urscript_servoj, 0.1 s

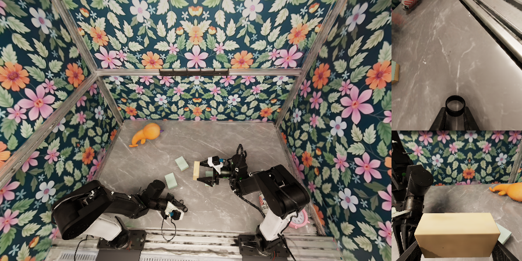R joints 22 100 29 65 -66 -5, 261 -34 156, 4 100 -5, 100 -4 -2, 75. L joints -42 86 11 29 37 67, 132 52 19, 2 -81 -58, -83 31 -46, 21. Camera -103 -46 853, 67 5 -74, 4 -100 -3
servoj([0.3871, 1.7534, 0.5044, 1.1340, -1.1432, -0.0850]) # right
rq_move(48) # right
servoj([-0.7335, 1.4928, 0.1874, 0.4994, 0.6432, 1.1615]) # left
rq_move(197) # left

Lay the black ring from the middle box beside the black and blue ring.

rq_move(56) # right
servoj([-0.7356, 1.4913, 0.1794, 0.4975, 0.6537, 1.1636]) # left
rq_move(161) # left
